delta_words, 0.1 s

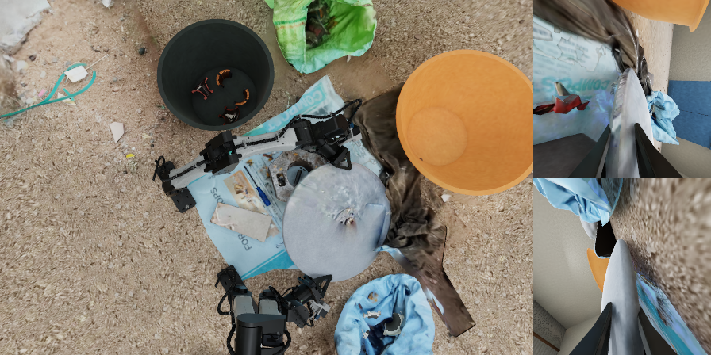R 211 1060 -224, 83 27 49, -36 93 11, 27. L 271 988 159, 69 55 -48, 33 -82 -47, 29. Camera 1121, 0 99 12, 100 0 0

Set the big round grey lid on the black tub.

R right 1 up 30 away 8 tipnear 3 ccw 2 tipright 3 close 27 L left 6 up 30 near 2 tipnear 1 cw 1 tipright 3 close 29
